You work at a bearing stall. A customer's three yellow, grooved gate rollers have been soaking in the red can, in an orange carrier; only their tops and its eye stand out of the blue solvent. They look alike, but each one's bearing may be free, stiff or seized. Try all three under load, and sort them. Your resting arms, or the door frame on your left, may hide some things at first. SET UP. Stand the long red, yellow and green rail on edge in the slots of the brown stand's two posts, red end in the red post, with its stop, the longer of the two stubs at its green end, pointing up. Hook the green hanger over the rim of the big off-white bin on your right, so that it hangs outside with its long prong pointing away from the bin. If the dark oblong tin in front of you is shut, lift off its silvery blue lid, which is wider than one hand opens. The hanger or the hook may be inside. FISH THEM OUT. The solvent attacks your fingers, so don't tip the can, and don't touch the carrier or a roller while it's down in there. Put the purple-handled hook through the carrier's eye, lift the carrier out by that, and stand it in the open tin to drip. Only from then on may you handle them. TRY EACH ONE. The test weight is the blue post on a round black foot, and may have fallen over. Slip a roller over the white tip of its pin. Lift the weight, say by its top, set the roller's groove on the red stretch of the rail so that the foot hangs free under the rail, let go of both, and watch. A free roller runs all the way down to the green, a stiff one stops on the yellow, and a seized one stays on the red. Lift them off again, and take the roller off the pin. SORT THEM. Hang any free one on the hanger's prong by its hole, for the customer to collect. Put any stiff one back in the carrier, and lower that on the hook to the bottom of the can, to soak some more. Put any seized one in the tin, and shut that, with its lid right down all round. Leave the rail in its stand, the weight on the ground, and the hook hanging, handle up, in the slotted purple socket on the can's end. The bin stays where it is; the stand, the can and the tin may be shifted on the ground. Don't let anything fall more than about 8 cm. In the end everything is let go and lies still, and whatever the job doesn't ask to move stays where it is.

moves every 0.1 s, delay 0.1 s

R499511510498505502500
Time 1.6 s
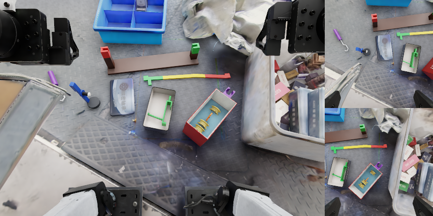C567 R556561308501585552600499500095 L450563302497587548600502502095

R497522520497509503500
R496532529495513505500
R498529527495513504500
R497528526497516504500
R495528524499518505500
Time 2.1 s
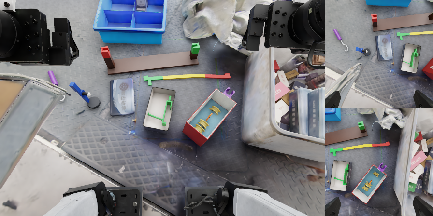C567 R554570315502588547600503491095 L450563302497587548600502502095

R491531524498519506500
R491535525498521506500
R490537526497522506500
R490536524497522506500
R491535524498522506500
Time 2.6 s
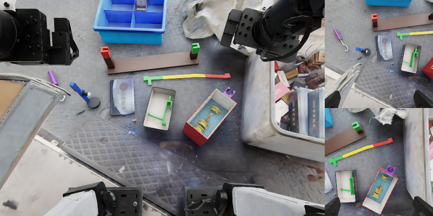C567 R548584323504591542595509471095 L450563302497587548600502502095

R491537523498522505500
R491536521498522505500
R490537523498522505460
R490536524498522506460
R490534523498521505460
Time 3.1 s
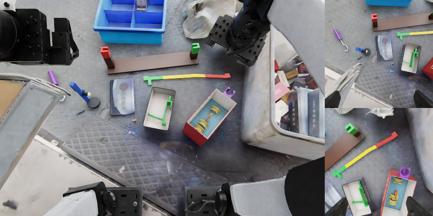C567 R543598332506593536585514450066 L450563302497587548600502502095

R490534523498521506481
R489533525498521506490
R490529525499520505500
R488529525499520506500
R487530523499520506500
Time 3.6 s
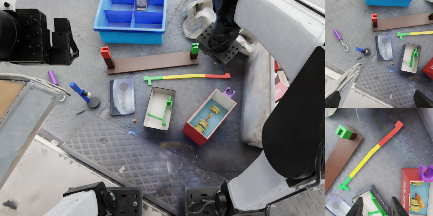C567 R538613340506595529570517431037 L450563302497587548600502502095

R487531521498520507500
R487534521497520507500
R486535521497520508500
R486534519497519508500
R485535519496519508500
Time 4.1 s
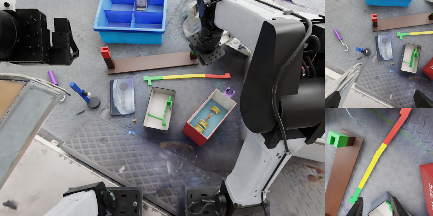C567 R532628349505597524549519415037 L450563302497587548600502502095

R485535520495519508500
R485534520495519507500
R486536516493519507500
R487535511492518506500
R489533507492516505500
